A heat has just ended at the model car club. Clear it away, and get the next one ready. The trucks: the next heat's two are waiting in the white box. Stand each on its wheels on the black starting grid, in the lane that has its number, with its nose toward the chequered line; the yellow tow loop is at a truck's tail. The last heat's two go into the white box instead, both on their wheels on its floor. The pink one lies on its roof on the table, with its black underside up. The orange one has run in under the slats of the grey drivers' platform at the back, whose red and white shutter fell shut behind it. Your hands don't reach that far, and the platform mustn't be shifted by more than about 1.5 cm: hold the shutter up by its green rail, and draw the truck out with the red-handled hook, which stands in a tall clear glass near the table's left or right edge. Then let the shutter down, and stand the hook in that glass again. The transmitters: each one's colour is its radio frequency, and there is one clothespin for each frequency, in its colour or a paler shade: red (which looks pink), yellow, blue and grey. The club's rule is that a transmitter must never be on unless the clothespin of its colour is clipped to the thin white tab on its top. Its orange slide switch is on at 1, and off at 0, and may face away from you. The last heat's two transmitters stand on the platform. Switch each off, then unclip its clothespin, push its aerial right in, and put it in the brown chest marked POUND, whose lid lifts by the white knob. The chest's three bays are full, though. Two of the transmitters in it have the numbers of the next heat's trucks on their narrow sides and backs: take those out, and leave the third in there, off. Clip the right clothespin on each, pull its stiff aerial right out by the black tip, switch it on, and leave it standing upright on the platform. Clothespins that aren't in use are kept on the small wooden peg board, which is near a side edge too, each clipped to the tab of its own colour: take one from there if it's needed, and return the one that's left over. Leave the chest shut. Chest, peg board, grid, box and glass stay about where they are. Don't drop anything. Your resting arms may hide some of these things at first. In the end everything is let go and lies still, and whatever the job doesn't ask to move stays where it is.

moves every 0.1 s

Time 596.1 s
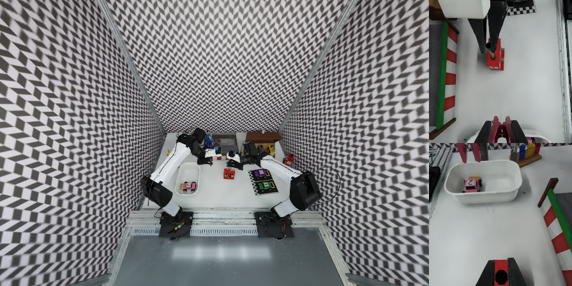C551 R520681353416554504505501600011 L495661346554584500499501400018

R501524499
R502531498
R502535498
R502535498
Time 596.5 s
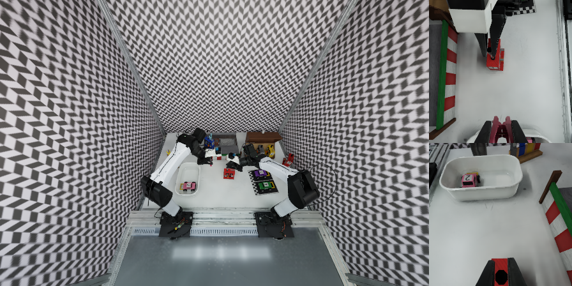C551 R520687354416554504505501600011 L495661346554584500499501400018

R502533497
R503530497
R503525497
R503522496
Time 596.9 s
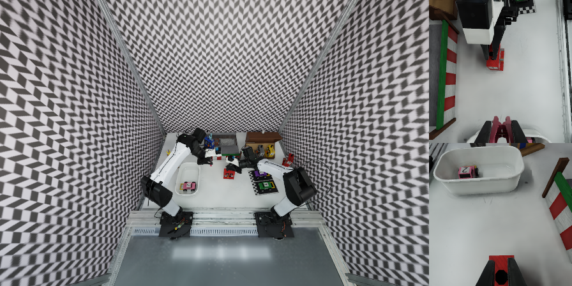C551 R520694354416554504505501600011 L495661346554584500499501400018

R504520496
R504519495
R504516496
R505516495
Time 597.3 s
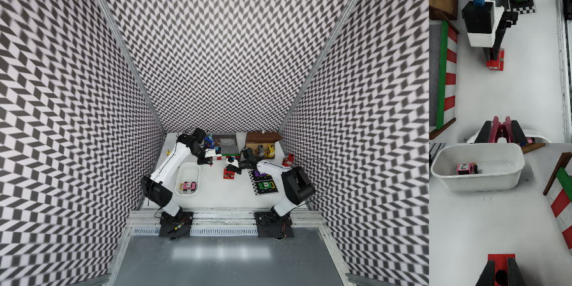C551 R520696353416554504505500600011 L495661346554584500499501400018

R505517495
R505519494
R505518495
R505515495
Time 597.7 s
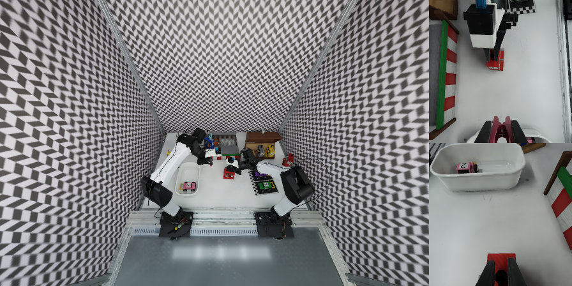C551 R520697353415553505505500600011 L495661346554584500499501400018

R506515495
R506515495
R506515495
R506515495
R506515495
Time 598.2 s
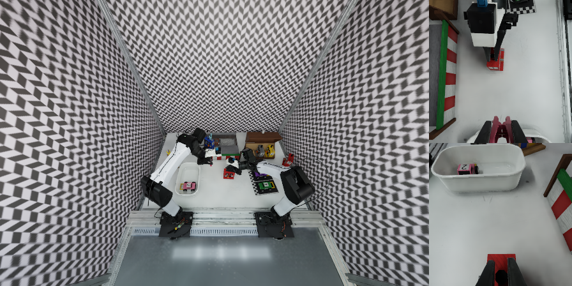C551 R520697353414551504504499600011 L495661346554584500499501400018

R506515495498500497490
R506515495497500496490
R506515495497501496490
R506515495497501495490
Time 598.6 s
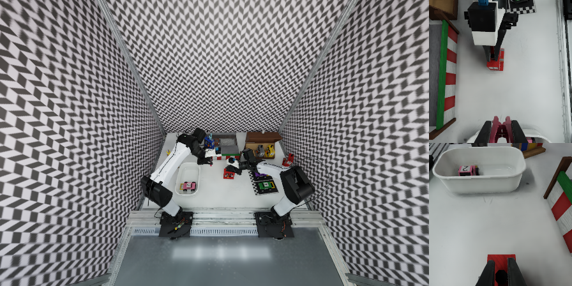C551 R520697353413550504504498600011 L495661346554584500499501400018

R506515495497501495490
R506515495497501495490
R506515495497501495490
R506515495497501495490
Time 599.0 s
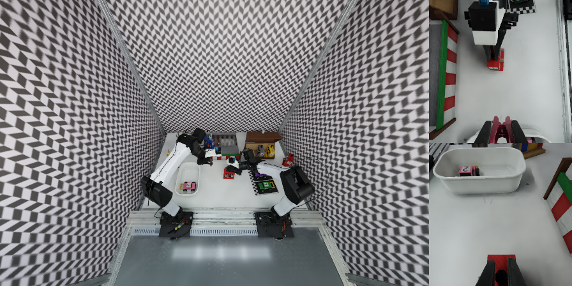C551 R520697353413549504504498600011 L495661346554584500499501400018

R506515495497501494490
R504512496497501494490
R503510498497501494490
R502508499497501494490
R501505500497501494490
R501505500497501495534
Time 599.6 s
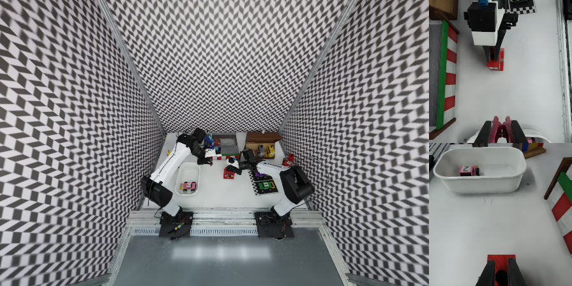C551 R520697353414550504504498600014 L495661346554584500499501400018

R502506500497501495534
R501503499497501496526
R498492500
R496486501
